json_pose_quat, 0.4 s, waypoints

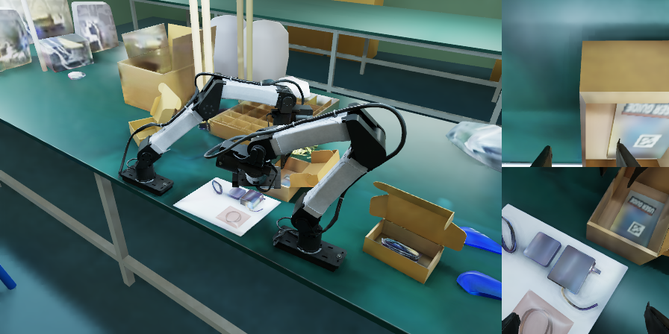R 59 -104 132, 61 34 -71, 50 -87 1, 91. L 278 -52 56, -16 0 -99, 0 -100 0, 45. Camera -732 -579 785, 71 44 -55, 53 -85 0
{"right": {"position": [0.059, -0.104, 0.132], "rotation": [0.093, -0.895, -0.239, -0.366], "gripper": 0.091}, "left": {"position": [0.278, -0.052, 0.056], "rotation": [0.000, -0.997, 0.000, 0.080], "gripper": 0.045}}

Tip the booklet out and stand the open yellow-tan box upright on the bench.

{"right": {"gripper": 0.092}, "left": {"position": [0.277, -0.050, 0.056], "rotation": [-0.002, -0.997, -0.001, 0.078], "gripper": 0.046}}
